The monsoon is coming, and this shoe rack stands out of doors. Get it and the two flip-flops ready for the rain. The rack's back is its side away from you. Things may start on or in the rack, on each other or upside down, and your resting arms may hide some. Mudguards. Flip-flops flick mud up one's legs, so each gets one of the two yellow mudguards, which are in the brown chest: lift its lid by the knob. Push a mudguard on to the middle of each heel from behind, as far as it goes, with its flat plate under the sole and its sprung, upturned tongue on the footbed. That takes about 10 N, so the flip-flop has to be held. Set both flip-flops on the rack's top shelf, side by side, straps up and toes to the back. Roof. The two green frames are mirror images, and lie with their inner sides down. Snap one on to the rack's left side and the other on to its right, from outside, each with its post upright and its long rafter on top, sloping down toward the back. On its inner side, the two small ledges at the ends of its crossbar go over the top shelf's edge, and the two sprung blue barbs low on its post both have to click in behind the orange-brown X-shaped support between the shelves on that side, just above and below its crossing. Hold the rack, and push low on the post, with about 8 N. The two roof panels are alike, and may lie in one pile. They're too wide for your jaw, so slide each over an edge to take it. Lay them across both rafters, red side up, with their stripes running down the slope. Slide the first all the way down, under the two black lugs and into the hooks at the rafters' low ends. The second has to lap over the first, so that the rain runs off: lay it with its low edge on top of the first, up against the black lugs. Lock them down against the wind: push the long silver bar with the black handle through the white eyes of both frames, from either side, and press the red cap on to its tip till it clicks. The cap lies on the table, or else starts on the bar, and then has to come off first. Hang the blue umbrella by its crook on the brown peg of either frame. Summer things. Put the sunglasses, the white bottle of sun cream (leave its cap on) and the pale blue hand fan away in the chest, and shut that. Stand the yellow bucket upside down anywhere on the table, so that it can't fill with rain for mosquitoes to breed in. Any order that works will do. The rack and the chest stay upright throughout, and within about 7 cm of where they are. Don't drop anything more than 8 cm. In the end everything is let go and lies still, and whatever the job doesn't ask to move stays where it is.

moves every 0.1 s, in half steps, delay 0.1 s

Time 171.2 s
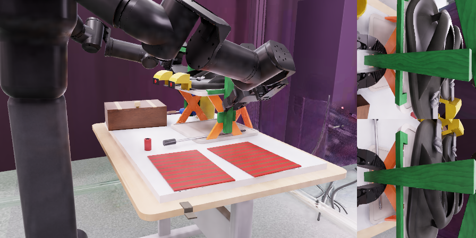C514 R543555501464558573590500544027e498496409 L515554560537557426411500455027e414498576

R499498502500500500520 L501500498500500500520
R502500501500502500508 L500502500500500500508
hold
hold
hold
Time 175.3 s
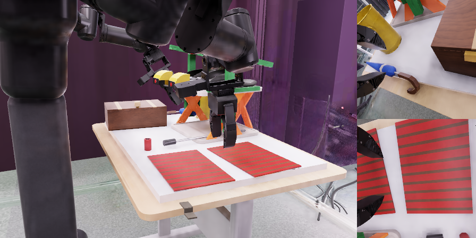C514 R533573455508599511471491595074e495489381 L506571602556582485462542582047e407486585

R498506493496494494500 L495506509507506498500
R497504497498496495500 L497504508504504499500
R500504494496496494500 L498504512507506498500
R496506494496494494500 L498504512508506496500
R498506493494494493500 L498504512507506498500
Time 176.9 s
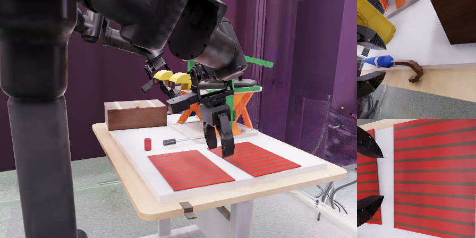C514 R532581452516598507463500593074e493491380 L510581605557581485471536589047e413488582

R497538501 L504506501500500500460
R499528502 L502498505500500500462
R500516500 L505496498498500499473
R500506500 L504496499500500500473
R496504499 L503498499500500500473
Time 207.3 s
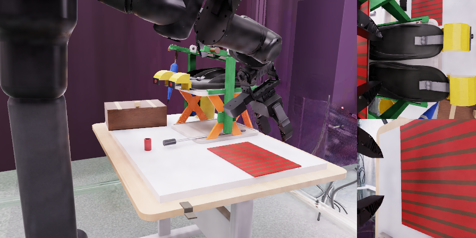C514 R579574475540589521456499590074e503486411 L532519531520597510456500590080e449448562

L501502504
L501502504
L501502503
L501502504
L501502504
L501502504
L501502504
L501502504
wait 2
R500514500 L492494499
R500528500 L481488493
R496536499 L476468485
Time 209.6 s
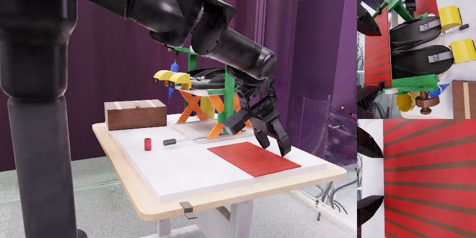C514 R578585475541589520456500590074e501490415 L526503548537593496479513597094e433445577

R482504491 L498478552490514486500
R478504490 L496478558491510484500
R476504489 L492480557491508484500
R460504481 L491480559491504484500
R443504475500502500500 L491482559491500484500
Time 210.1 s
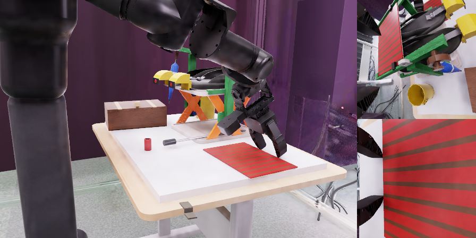C514 R573585472541589520456500590074e500492406 L525498564549586486489522597094e424447584

R436506470 L488494557491498484500
R432506475 L486504555493498485500
R433504473 L492526546498502489500
R433504473 L496542535502506490500
R433504473499500502500 L496556522503510491500
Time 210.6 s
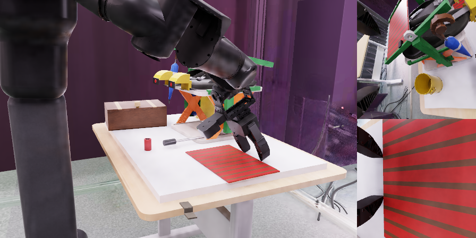C514 R558585464542589520457500590074e495494390 L523502580559579483492526596094e414452589

R434504472 L498560518505512491500
R436504472499502502500 L498564510507516494500
R436506472 L499568508508516496500
R433506473 L500570506508514496500e493534502
R433506469 L499568504508514496500e496536501
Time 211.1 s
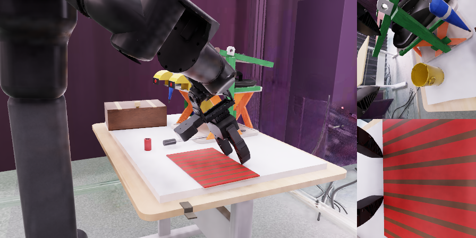C514 R543585458543588519459501591075e489494377 L523519586563576482506518598094e409459590

R433504469 L500568500508516496500
R434504472501500504500 L502566501508516496500
R434506472 L500570500508516496500
R434504470499502502500 L501570503508516496500
R433504469 L501572503509514499500
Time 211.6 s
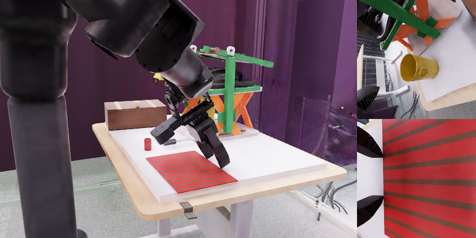C514 R528585450542589518460500592075e483492367 L524536588563575480520509598094e409466590

R434504472 L501570503509514499500
R458506480 L499542496503510499500
R463504484 L499536497503506499500
R458504480 L504532499503508497500
R454504479499502502500e478498479 L501540498503508499500
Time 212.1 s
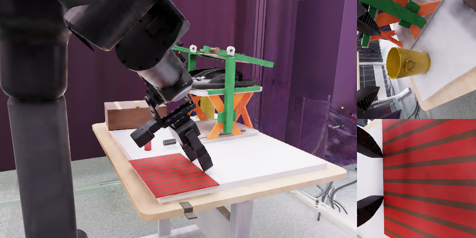C514 R517585446542589519460500592075e478490361 L524548590563575479529503596094e410470589

R471504485e483502487 L501522498
R476504489 L500514494500504500500
R477504487 L505508493
R477504487 L502512494500502500500
R479504488 L502508494501502498500
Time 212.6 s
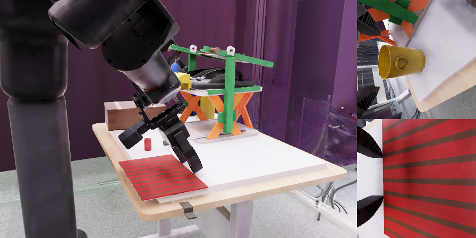C514 R512585443543589518461499592075e475489358 L524552591563575478531501595094e411472588

R481504489 L502508494
R486504493 L502504494500502500500
R486504493 L502504494
R484504490 L503504492
R483504489 L502506494500504500500
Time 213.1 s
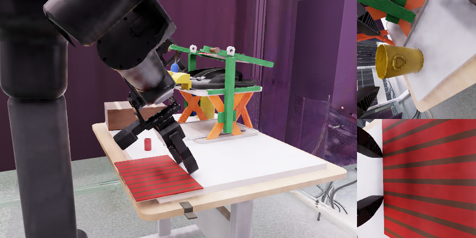C514 R510585442543589518461500592075e474488357 L525554591563574478532500595094e411473588

R486504493 L502506494
R489504494 L503502492
R493504495 L503500491
R493504495 L503498492
R493504495 L503498492
R493504495 L503498492
R493504495 L503498492
R495504496 L503498492
R495504496 L503500492
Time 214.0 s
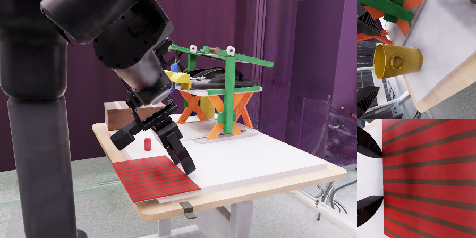C514 R509585441543589518461500592075e474488356 L525554591563575478534500594094e412473588

R495504496 L502500494
R495504496
R496502499
R496502499
R496504499
R496504499
R496502499
R496502499
R504482501 L513512500
R513462505 L526524499
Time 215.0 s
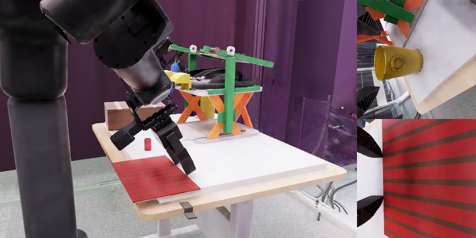C514 R507585441541590517461500592075e474487356 L526555590563574477534500594094e413474587

R499446521509502499500 L527528497
R478444532520506499500 L522528499
R473466522515504501500 L510520502
R466482524518504502460 L508516501
R453486536527506501460 L511518500
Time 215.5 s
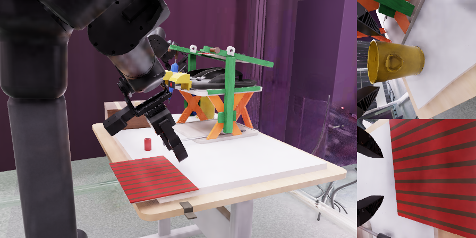C514 R503576446541587527464488593068e472483353 L531560589563574477534500594094e420477584

R449492530522506504460 L512518496
R445492527524506504474 L510518497
R442488530528508504486 L511520498
R446494519521506506493 L510518497
R446494512523508506500 L509518499
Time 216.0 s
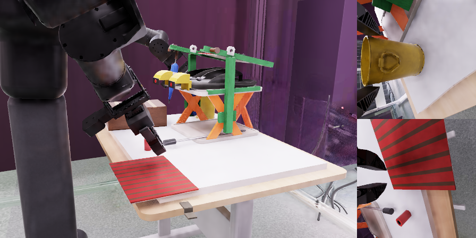C514 R488574453539581543471467590024e467484350 L535565588563574477534500594094e424480581

R441492510529512508500 L513520498
R449498505518508509500 L510516497
R453498495519508507500 L502508501502498501460
R446492495529512508500 L498502506502498501460
R454504487517508511500 L497502503500500500460
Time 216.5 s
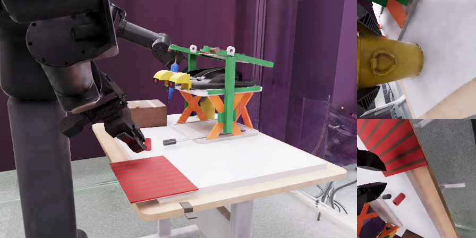C514 R473573453538572558482444581023e461484347 L537567587563574478533500594092e427481579

R457502482516508510500 L497502503500500500460
R453496476526512511500 L497502503500500500460
R457504478516508510500 L497502503
R461506473516510510500 L497502503
R455498473529514513500 L497502503
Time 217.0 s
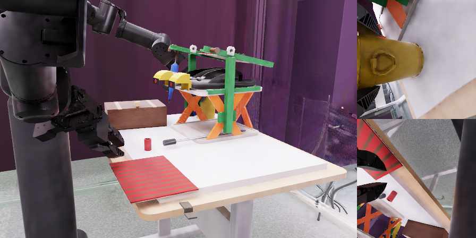C514 R462572449537564567494429571023e457482345 L537567587563574478533500594092e427481579

R464506476516508510500 L497502503
R475504476517506506500 L497502503
R474498473531510509500 L497502503
R469510461532510512500
R481510465533508508500
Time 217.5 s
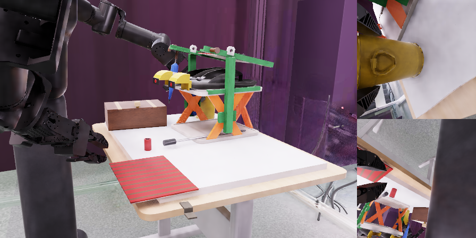C514 R452573441536550579509414551023e453482344 L537567587563574478533500594092e426481579

R497510467535506504500
R510512467535504502500
R524516464535502498500
R534518459536502496500
R544522454529502491500
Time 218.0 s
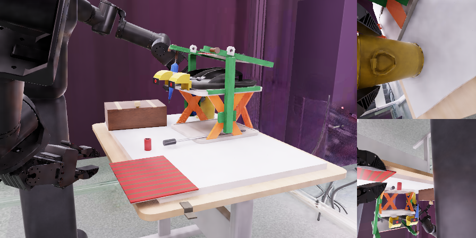C514 R452576431537522590514403518023e451487345 L537567587563574478533500594092e426481579

R547524458519500488500
R543520465514498486500
R537514475510498489500e488522509
R530510481507500492500e487518506
R528508482507500492500
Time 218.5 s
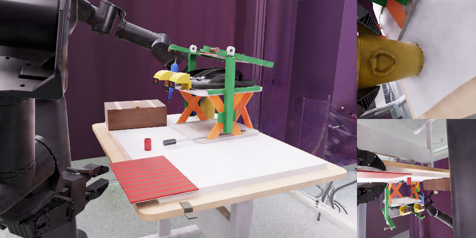C514 R460580422538507592506400505023e450493348 L537567587563574478533500594092e426481579

R522506487505500493500
R522506491503500492500
R519502494504500495500
R518500498
R516500497504500495500
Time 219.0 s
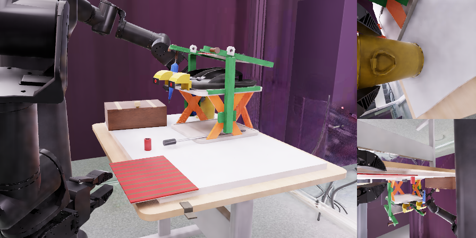C514 R462582418537504593503400503023e449496349 L537567587563574478533500594092e426481579

R516502497505500493500
R518504496502500494500
R516500497
R512498502
R511498504e491504501
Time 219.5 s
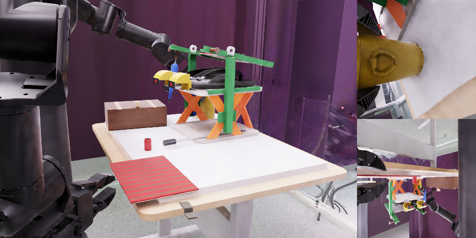C514 R463583417537502593501400501023e448497350 L537567587563574478533500594092e426481579

R511498504e491504501
R509498503
R507498505
R507498505
R507498505
R507498505
R507498505
R507498505
R506498502
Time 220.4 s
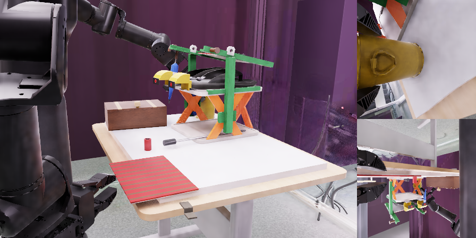C514 R464582417537501593501400501023e448497350 L537567587563574478533500594092e426481579

R504498501
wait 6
R508500518
R512500530
R512498532
R506498519
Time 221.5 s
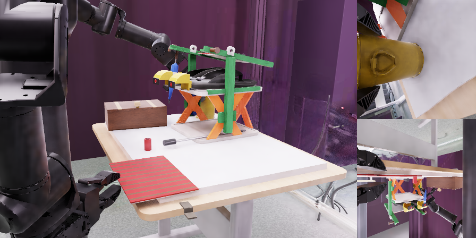C514 R466582422537501593500400501023e448498350 L537567587563574478533500594092e426481579

R505498517
R505500517503500499500
R505500517
R503500514
R504500512
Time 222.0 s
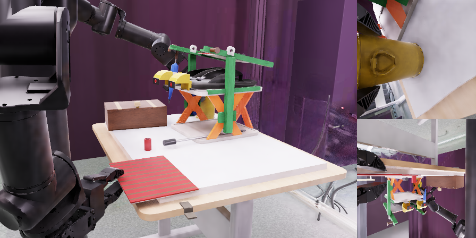C514 R468582425537500593500400500023e448499351 L537567587563574478533500594092e426481579

R504500512
R504500512
R502500511
R502498507500500500477
R501500503500500500477
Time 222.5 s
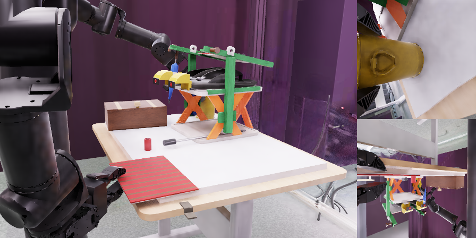C514 R468582428537500593500400500016e448499352 L537567587563574478533500594092e426481579

R502500501500500500485e490500498
hold
hold
hold
hold
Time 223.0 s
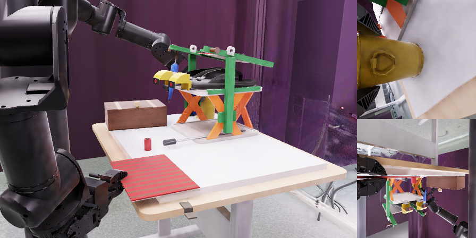C514 R469582428537500593500400500005e448497350 L537567587563574478533500594092e426481580

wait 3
R500468500 L497488501
R500440500 L496474501499500502490
R509420512508500496496 L490454503496500505490
R515410529514502492496 L494436500495502502490
R525420537517502489496 L489434502495502502490
R527436537517500489496 L480444501493504508490
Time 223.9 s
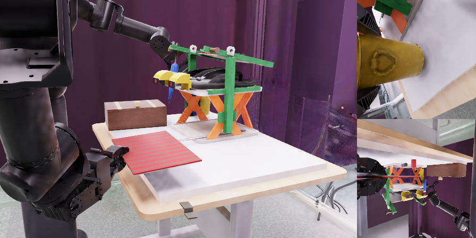C514 R471564432537491592495400493005e451490347 L530561589557578476533504594092e423476583

R529440538517500487496 L475450504491504507490
R520458527512502491496 L492458504495502502490
R518460526512502491496 L488462504494502504490
R522452534516500491496 L478458501491502507490
R530442541519500488496 L472452507493502508490
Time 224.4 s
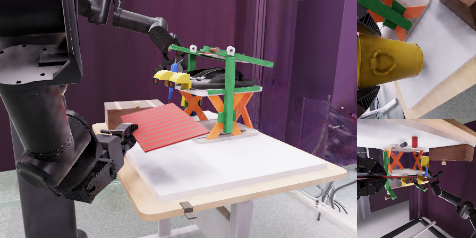C514 R477552440536476590487403480005e453490347 L521555591548583470534514593092e420471585

R521458529514500492496 L487462502495502502490
R519458528512500491496 L489462502495502502490
R524450534515500488496e496512505 L473462503491504507490
R530442541517500487496e495518509 L471456511491504507490
R522462527512500491496 L486466508493502502490
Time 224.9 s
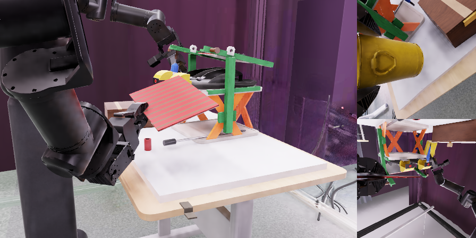C514 R483539449533461586478408467005e453493349 L511549592539585463534524591092e417466587

R520460527511500493496 L485466507494500500490
R526450535512500490496 L472464507490502503490
R529440543515498488496 L469460510490502505490
R519460528512498491496 L485468507493502502490
R522460527507500492496 L484468509492502499490
